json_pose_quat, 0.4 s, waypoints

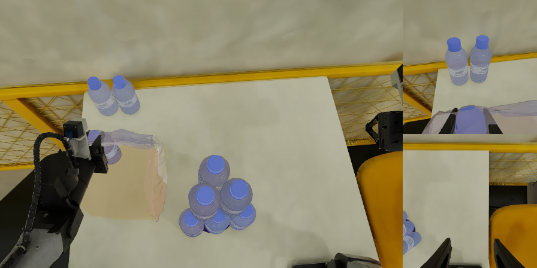R 273 -353 307, 46 0 -89, 0 -100 0, 51. L 366 254 149, 92 -14 -36, -15 -99 -1, 30. Camera 68 14 821, 39 -3 -92, -7 -100 0
{"right": {"position": [0.273, -0.353, 0.307], "rotation": [0.002, 0.971, 0.000, 0.238], "gripper": 0.051}, "left": {"position": [0.366, 0.254, 0.149], "rotation": [0.040, 0.823, -0.063, 0.563], "gripper": 0.030}}

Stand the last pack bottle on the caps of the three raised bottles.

{"right": {"gripper": 0.052}, "left": {"position": [0.354, 0.255, 0.186], "rotation": [0.046, 0.798, -0.063, 0.597], "gripper": 0.000}}
